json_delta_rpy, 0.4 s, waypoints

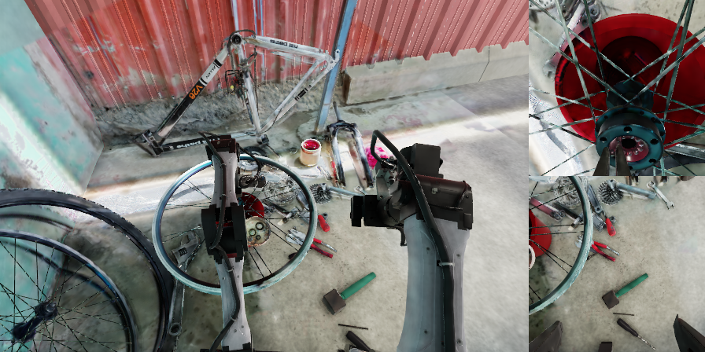R 279 -180 423, 48 0 -87, -3 -100 -1, 92. L 493 197 219, 10 1 -99, -98 -16 -10, 4. Camera -64 49 924, 68 4 -73, 3 -100 -3

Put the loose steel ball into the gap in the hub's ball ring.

{"right": {"position": {"x": 0.1, "y": 0.1, "z": 0.3}, "rotation": {"roll": 0.0, "pitch": -0.1, "yaw": 0.0}}, "left": {"position": {"x": -2.7, "y": -2.6, "z": 0.2}, "rotation": {"roll": 0.3, "pitch": 0.3, "yaw": 0.0}, "grip": 0.03}}
